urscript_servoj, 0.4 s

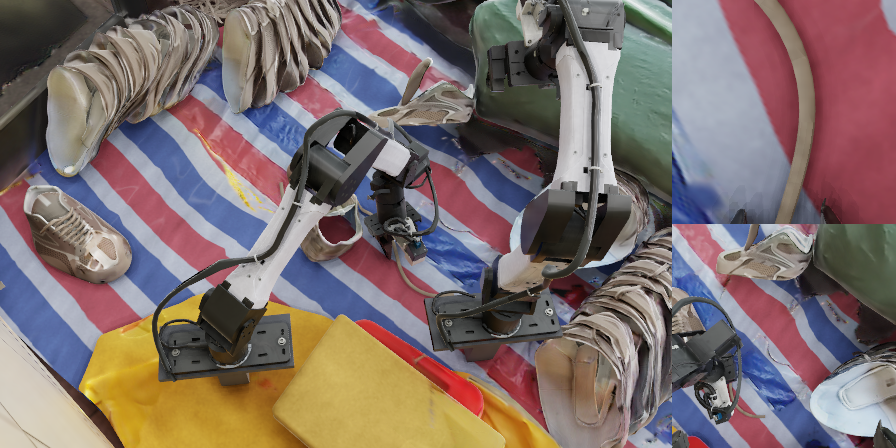R joints -12 76 98 -84 -7 -10, 272 -268 460, 48 2 -88, 0 -100 -2, 92. L joints -47 149 94 -45 20 115, 233 -104 15, -34 -11 -93, -33 94 1, 35. Camera -424 108 1232, 52 -7 -85, -12 -99 1
servoj([-0.2151, 1.3339, 1.7115, -1.4697, -0.1169, -0.1775]) # right
rq_move(0) # right
servoj([-0.8220, 2.5921, 1.6485, -0.7913, 0.3420, 2.0071]) # left
rq_move(159) # left

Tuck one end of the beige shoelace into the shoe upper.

servoj([-0.8201, 2.6037, 1.6273, -0.7770, 0.3438, 1.9983]) # left
rq_move(255) # left
